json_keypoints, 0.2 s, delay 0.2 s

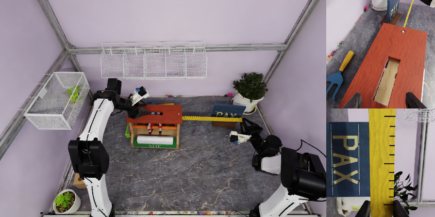R 438 -345 150, 96 26 0, 0 0 100, 27. L 467 159 232, 25 -78 -57, -95 -30 -1, 52. Camera -60 60 872, 64 1 -77, 0 -100 -2
{"right": {"points": [322.3, -376.7, 150.0, 438.1, -344.8, 126.5, 438.0, -345.0, 174.0]}, "left": {"points": [437.2, 253.0, 300.7, 432.7, 148.6, 231.6, 501.4, 170.2, 232.0]}}

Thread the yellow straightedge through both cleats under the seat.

{"right": {"points": [321.7, -372.3, 151.2, 437.3, -339.9, 135.7, 437.2, -339.9, 167.5]}, "left": {"points": [437.2, 253.0, 300.7, 432.6, 148.6, 231.6, 501.6, 170.3, 232.0]}}
